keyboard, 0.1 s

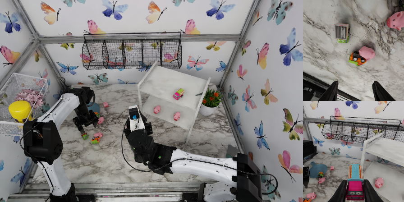R -65 555 385, -20 7 98, 98 -7 20, 26. L -335 774 447, -1 99 -12, 77 9 63, 53. Camera 893, 0 77 63, 100 0 0

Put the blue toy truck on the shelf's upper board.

R> d5 r7 w6 e2 x3 L> a10 f7 w5 e1 j1 x1
